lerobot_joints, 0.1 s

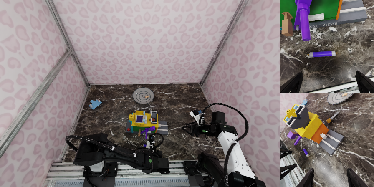R joints -18 50 36 -55 -52 -31, 200 -228 157, 43 69 -58, 53 -72 -45, 53. L joints -93 94 54 -42 -37 -79, 86 5 71, 59 -13 -79, -19 -98 2, 94. Camera -140 64 874, 66 -1 -75, -2 -100 0
{"right_j1.pos": -17.5, "right_j2.pos": 49.7, "right_j3.pos": 36.1, "right_j4.pos": -55.1, "right_j5.pos": -52.2, "right_j6.pos": -31.1, "right_grip.pos": 55, "left_j1.pos": -93.4, "left_j2.pos": 93.6, "left_j3.pos": 54.4, "left_j4.pos": -42.3, "left_j5.pos": -37.5, "left_j6.pos": -79.1, "left_grip.pos": 99}

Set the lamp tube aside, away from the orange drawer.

{"right_j1.pos": -17.6, "right_j2.pos": 51.0, "right_j3.pos": 36.4, "right_j4.pos": -53.8, "right_j5.pos": -54.9, "right_j6.pos": -32.0, "right_grip.pos": 56, "left_j1.pos": -93.2, "left_j2.pos": 95.8, "left_j3.pos": 50.2, "left_j4.pos": -37.1, "left_j5.pos": -41.6, "left_j6.pos": -80.3, "left_grip.pos": 100}
